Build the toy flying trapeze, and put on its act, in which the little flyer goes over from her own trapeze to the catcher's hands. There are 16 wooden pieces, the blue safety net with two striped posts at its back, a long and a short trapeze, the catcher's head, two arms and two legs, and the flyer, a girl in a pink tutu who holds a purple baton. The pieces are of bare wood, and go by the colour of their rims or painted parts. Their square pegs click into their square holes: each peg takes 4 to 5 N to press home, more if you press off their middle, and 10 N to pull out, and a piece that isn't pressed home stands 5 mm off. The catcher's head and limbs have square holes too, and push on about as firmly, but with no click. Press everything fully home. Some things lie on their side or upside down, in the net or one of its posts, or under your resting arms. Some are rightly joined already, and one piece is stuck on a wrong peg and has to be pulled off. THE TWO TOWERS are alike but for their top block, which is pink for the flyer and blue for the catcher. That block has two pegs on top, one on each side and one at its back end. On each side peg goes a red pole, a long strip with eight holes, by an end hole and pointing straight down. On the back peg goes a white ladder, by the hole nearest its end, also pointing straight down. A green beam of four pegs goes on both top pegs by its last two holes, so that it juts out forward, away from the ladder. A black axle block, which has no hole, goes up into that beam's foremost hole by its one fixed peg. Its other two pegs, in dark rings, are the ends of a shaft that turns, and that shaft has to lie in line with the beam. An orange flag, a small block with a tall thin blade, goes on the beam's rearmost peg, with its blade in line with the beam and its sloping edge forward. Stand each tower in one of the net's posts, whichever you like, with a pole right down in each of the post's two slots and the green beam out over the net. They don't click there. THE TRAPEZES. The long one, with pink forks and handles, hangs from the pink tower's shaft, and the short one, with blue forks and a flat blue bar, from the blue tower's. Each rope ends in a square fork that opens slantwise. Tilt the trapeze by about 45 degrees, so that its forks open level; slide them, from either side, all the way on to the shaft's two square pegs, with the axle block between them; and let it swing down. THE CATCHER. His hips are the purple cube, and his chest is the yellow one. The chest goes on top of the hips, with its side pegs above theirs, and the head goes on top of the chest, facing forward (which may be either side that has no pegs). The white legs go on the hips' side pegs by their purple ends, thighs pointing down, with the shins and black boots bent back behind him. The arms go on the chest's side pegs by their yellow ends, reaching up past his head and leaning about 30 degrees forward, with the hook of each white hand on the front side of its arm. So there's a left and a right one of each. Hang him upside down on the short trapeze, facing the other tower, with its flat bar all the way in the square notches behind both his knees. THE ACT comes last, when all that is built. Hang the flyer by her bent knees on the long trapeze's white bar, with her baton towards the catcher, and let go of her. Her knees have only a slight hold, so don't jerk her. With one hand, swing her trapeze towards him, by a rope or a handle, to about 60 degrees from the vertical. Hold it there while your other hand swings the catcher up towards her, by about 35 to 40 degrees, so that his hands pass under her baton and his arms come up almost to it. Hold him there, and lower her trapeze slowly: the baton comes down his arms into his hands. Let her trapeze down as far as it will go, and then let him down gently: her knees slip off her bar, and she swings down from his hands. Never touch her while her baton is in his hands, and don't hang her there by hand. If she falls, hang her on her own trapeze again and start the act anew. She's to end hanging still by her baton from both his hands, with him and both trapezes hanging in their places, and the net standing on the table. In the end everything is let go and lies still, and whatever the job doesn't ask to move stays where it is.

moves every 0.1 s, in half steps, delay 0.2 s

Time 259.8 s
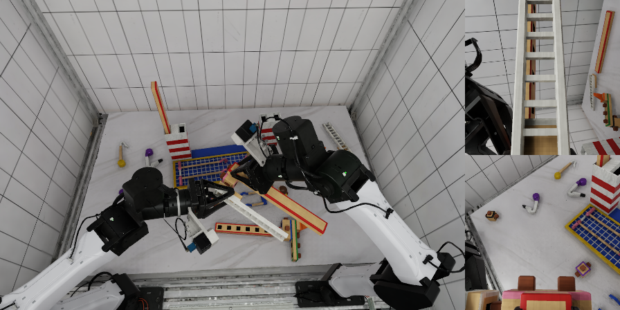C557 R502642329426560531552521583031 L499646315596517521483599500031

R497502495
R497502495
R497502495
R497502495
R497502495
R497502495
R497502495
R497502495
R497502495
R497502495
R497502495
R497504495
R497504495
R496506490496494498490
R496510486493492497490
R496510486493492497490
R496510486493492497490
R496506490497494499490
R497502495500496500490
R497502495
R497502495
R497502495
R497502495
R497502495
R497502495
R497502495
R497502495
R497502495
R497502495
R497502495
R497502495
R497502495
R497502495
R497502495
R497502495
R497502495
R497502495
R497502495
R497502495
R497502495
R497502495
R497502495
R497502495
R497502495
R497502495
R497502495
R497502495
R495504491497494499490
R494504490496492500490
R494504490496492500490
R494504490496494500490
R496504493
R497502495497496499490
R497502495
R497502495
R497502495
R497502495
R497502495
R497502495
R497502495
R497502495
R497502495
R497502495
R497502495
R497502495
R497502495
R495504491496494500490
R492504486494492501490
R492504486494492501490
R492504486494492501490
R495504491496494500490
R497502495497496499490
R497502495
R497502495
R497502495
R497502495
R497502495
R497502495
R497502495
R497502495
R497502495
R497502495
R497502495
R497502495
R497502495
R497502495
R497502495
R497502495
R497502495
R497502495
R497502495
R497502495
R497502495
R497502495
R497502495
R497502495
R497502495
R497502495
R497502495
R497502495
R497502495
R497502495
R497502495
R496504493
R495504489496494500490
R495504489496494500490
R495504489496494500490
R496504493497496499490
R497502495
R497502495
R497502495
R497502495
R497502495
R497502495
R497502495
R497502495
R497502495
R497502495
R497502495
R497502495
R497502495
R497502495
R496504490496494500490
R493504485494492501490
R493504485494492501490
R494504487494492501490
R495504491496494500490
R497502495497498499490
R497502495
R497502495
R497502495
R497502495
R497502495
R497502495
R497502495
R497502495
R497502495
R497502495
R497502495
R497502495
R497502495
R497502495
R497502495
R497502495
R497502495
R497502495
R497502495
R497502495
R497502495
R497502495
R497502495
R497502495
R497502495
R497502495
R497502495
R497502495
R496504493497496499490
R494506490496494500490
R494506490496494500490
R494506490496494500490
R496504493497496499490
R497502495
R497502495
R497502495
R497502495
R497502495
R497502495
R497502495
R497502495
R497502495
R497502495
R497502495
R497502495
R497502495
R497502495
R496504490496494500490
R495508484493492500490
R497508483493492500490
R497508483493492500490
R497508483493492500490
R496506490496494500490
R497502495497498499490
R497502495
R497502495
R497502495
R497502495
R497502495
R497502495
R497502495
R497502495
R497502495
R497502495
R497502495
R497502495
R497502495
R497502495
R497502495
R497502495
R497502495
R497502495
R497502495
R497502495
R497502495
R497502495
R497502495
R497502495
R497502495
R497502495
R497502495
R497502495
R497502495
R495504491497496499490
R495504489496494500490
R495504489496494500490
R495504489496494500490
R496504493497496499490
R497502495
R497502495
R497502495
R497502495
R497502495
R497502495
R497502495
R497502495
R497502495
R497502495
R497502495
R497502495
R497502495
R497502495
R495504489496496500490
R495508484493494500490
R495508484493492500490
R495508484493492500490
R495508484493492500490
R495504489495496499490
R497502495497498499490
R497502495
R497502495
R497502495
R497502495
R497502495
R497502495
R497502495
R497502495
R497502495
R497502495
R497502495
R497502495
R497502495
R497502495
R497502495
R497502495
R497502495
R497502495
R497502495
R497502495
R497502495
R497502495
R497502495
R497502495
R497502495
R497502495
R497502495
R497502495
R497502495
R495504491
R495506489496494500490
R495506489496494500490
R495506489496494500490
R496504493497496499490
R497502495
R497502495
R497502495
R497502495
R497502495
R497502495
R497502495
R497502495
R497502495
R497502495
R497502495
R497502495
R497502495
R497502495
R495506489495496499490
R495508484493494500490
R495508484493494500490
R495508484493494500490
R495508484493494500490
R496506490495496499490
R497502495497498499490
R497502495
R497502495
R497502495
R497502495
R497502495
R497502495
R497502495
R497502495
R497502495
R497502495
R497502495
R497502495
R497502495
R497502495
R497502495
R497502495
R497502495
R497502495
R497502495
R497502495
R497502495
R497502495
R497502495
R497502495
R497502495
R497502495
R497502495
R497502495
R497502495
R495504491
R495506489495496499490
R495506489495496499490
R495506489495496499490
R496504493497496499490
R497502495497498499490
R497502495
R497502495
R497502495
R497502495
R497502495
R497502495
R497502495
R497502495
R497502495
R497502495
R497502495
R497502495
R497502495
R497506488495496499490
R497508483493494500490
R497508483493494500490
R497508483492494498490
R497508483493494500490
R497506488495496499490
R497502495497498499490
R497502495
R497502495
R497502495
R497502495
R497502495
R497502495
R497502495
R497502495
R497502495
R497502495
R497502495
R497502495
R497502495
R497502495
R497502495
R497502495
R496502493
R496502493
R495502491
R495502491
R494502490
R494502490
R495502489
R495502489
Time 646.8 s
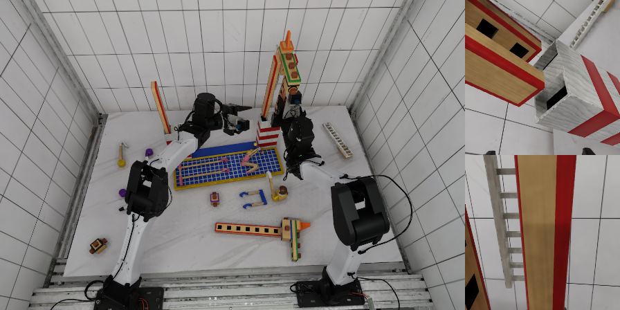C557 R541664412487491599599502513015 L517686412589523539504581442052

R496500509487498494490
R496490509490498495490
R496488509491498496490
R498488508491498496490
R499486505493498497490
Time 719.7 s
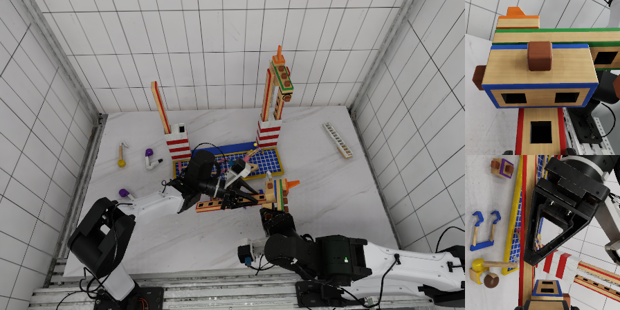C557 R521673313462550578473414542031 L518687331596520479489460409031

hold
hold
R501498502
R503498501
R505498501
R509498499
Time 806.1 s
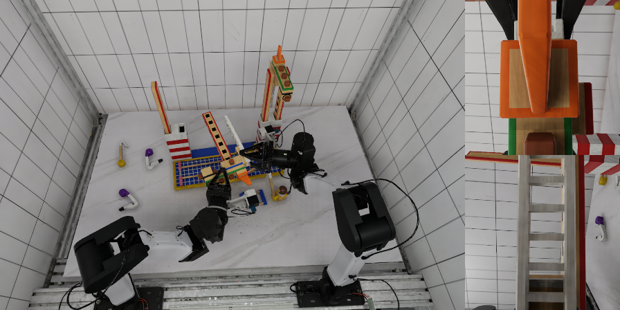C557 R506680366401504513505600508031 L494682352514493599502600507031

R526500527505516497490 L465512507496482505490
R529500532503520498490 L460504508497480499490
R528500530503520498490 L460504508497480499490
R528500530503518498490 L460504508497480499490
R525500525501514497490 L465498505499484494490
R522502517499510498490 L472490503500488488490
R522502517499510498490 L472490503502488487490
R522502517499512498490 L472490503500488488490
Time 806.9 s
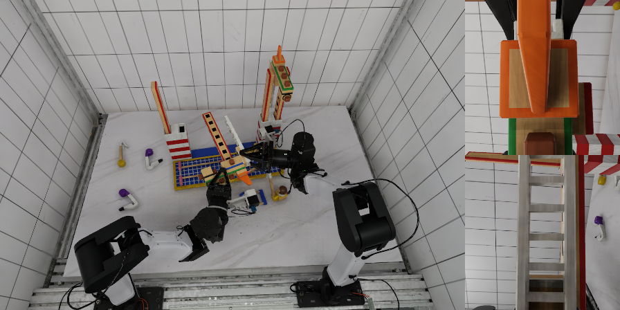C557 R506681366401504513505600507031 L494682352514493599502600507031

R522502517499512498490 L472490503500488488490
R520500514502510499490 L476496503499490494490
R521500511502508499490 L480500503499492498490
R519500507503506498490 L484504500498494501490
R519500507503506498490 L484504500498494501490
R519500507503506498490 L482504502498492501490
R515500505 L488504500498496501490
R512500504502504499490 L495502499498498501490
R508500502 L501500497498500501490
R508500502 L499500498
R508500502 L499502498
R509500504 L499500498
R509500504
R508500502
R508500502
R508502502
R508500502
R508500502
R505500501
R505500501
R505500501
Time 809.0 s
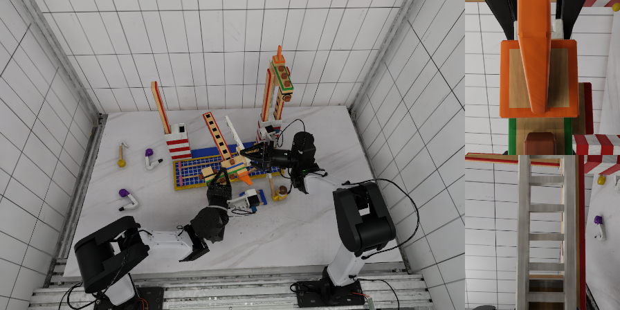C557 R507681366401504513505600507031 L494682352514494599502600506031

R508500502
R505500501
R504500502502502499490
R501498502
R499498503500500500490
hold
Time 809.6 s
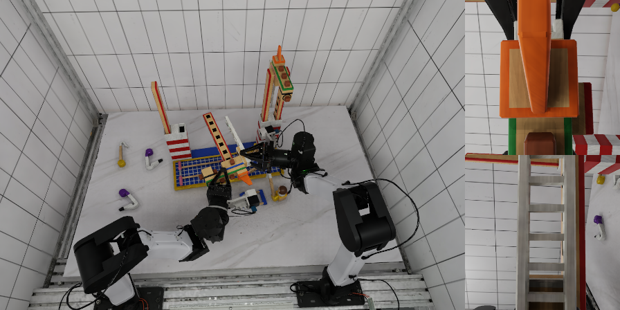C557 R507681366401504513505600506031 L494682352514494599502600506031

R502498503
R502500503
R502500503
R502500503
R502500503
R502500503
R502500503
R502500503
R502500503
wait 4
L500502500501500502523
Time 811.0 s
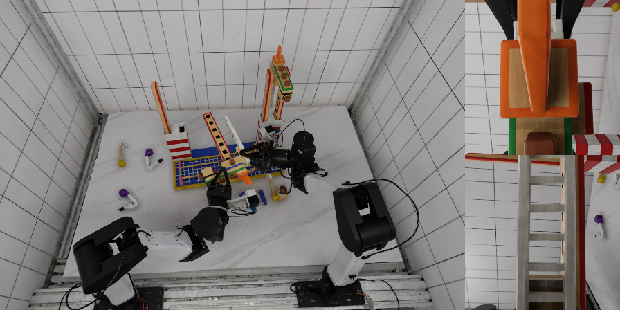C557 R507681366401504512505600507031 L494682352514494599501600506032

L500502500500500500523
L498502501500500500520
R499490498 L483510510497494495500
R499488498 L482508513498492492500
R499488498 L482508513496492490500
R501488497 L478510499495492489500
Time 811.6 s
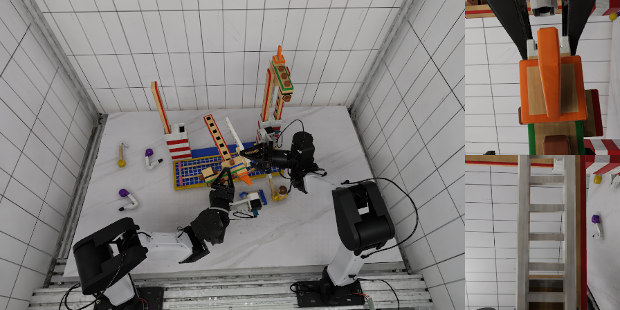C557 R507682366401505513506600504031 L496681350519493598496600508053

R501488497 L476510484495492489500
R502488499 L472512470495490489500
R501488497 L466512471494488487500
R501488497 L460514480494482487500
R498486492505496501490 L454528490491478494500
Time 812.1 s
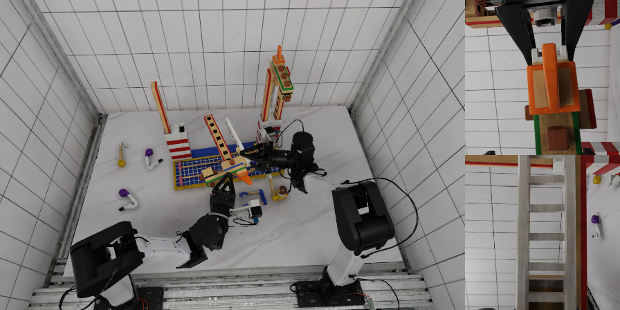C557 R507683368401506515506600504031 L498678342525490596500599510053

R498484489504494502490 L455540499489478497500
R498484489505494504490 L457544503488478500500
R500482488505494504490 L458540504488478500500
R500480488505494504490 L460540503488478500500
R499480487507492503490 L460540503488478500500
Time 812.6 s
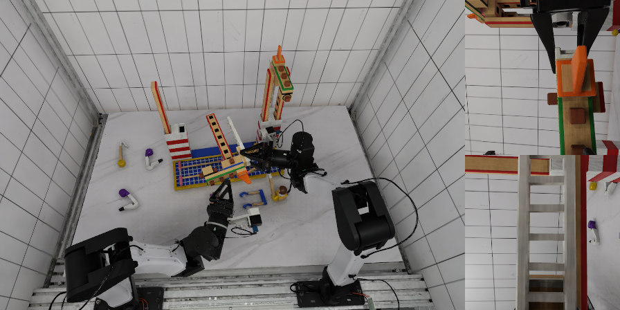C557 R507684368402507517507600504031 L497678337524489596503599511053

R499480487507492503490 L460540508488478500500
R499480487505492504490 L462540514489478502500
R499478487505492504490 L462540518489480502500
R497478488505492504490 L463540520489480502500
R498478485505492504490 L466540521489480502500
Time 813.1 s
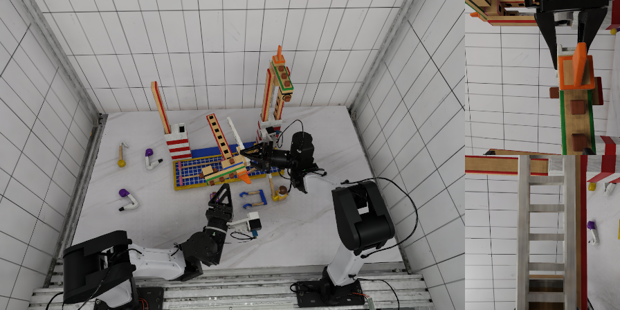C557 R507684368402507517507600504031 L496678335524488596503599511053

R499478487505492504490 L466540521488480500500
R499478487505492504490 L467540523487480501500
R499478487505492504490 L467540523488480503500
R496478486505492504490 L469542522488480503500
R499478487505492504490 L469544522488480503500
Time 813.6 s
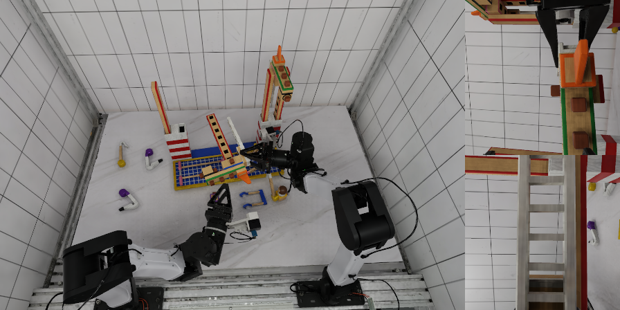C557 R507684368402507517507600504031 L496677335523488597503599512053

R499478487505492504490 L469544522488482503500
R499478487505492504490 L469544522488482503500
R496478486505492504490 L469544522488482503500
R497478488505492504490 L469544522488482503500
R498478489505494504490 L470544520488482503500
R499480491507494503490 L475540517488484503500
R499478491507494503490 L480534517491486501500
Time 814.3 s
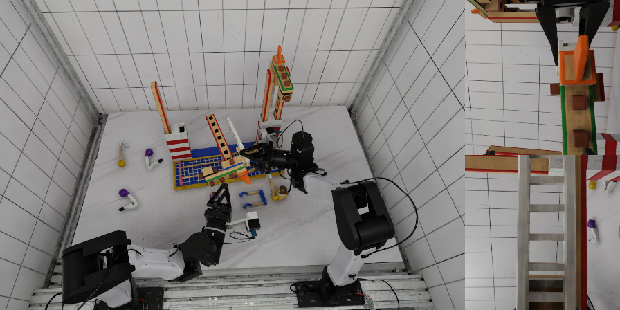C557 R507684368401507516507600503031 L495679335521490597502599510053

R499480491507496503490 L482528516491488501500
R499480491507496503490 L483526515493490500500
R499480491507496503490 L485526514493490500500
R500480493507496503490 L485524514493490500500
R500480493507496503490 L485524514493490500500
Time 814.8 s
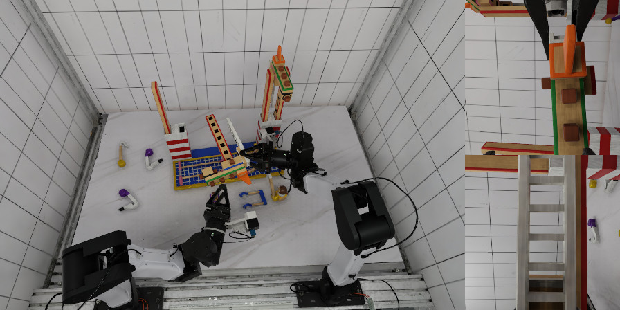C557 R507684368401507515507600503031 L494680336520491598502600509053

R500480493507496503490 L485524514494490501500
R499480491507496503490 L485524514494490501500
R499478491507496503490 L485522514496490500500
R499480491507496503490 L485522514496490500500
R500480493507496503490 L485522514496490500500
R500480493507496503490 L485522514494490501500
R499480494507496503490 L485524514494490501500
R499480494507496503490 L488522512496492500500
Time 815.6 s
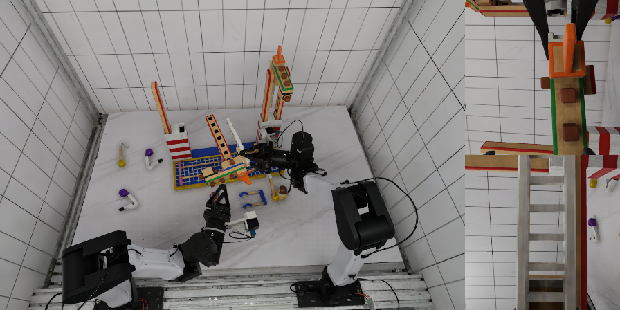C557 R507684367401506515507600504031 L494680336519491598502600509053

R499480494507496503490 L492520510496494500500
R500480496507498503490 L492520510496494500500
R500480496507498503490 L492518510496494500500
R500480496507498503490 L491518508495494499500
R500482496505498504490 L491518508495494499500
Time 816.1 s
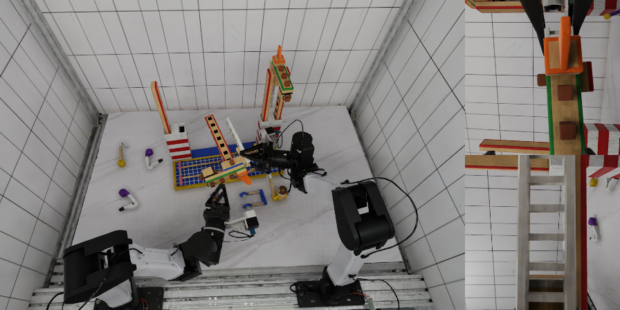C557 R507683367401506515507600504031 L493680336518491598502600508053

R500482496505498504490 L492518510496494500500
R500484496 L492518510496494500500
R501486495 L494516509496494500500
R501488495 L494518509496496500500
R501490495 L494516509496496500500
R499490494 L494518509496496500500
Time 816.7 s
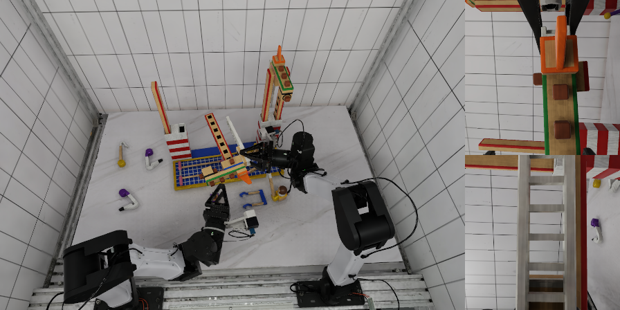C557 R507682367401505515506600505031 L493681336518492598502600508053

R499490494 L478514483492494495500
R500490496 L464512456488492488500
R501490495 L455508445486492485500
R501490495 L440494471483488473500
R500490496 L423492507479482466500
R500490496 L434504522482482474500
R500490496 L431516533480480475495
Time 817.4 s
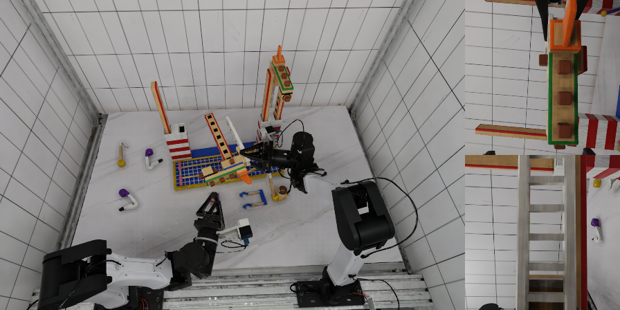C557 R507682367401505515506600505031 L486677329516495599515599503053

R501490495 L432530539477482474495
R501490495 L441528534480484479500
R500490496 L438522533481486472500
R500492496 L439524535479486466500
R500492496 L431526540479484459500
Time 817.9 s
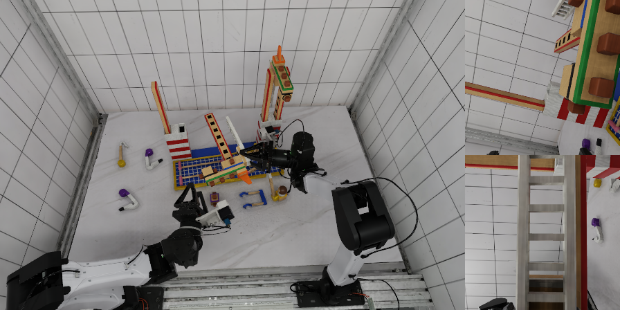C557 R507682367401505514506600505031 L472677336504502600533595497049

R501492495 L431522540481482453500
R502492496 L440520536481484450500
R501492495 L444518534482484448500
R500492496 L450514533486482446495
R500492496 L453514531487482445495
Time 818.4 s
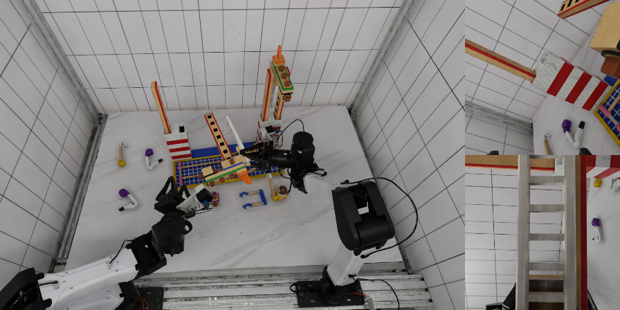C557 R507682367401505514506600505031 L456680344492513599559581494047

R501492497 L462512533489482443500
R501492497 L463510535491482442500
R500492496 L469504538492482441500
R500492496 L473504540494482440500
R500492496 L479504546495484442500
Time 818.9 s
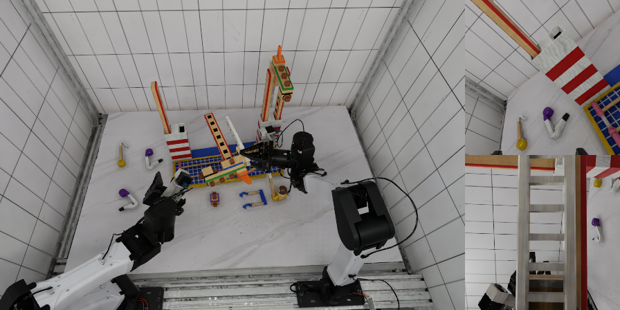C557 R507682367401505514506600505031 L448682350486522597582557499044

R502492496 L482502551497484441500
R502492496 L488496561501486441500
R502492496 L495490569503486440500
R500492496 L502486581507488442500
R500492496 L507478585510490447500
